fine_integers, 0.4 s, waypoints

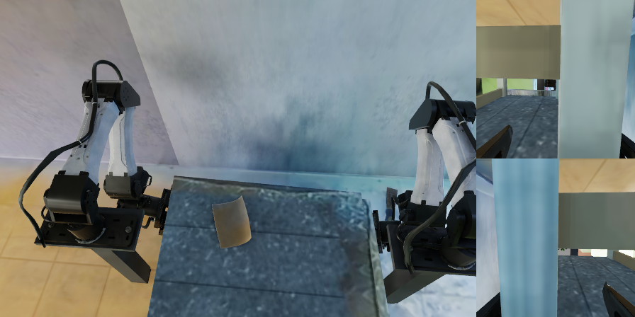R 119 -225 201, 3 94 -33, -100 3 -1, 91. L 141 221 206, -3 -95 -32, 100 -3 -1, 91. Camera -257 -3 1119, 55 9 -83, 9 -99 -5
11922,-22508,20109,-14279,14636,10020,9114,14051,22120,20611,14708,14322,-10640,9142

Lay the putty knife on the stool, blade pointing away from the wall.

12235,-24718,20870,-14231,14799,10037,9180,14639,24328,20989,14830,14493,-10541,9166
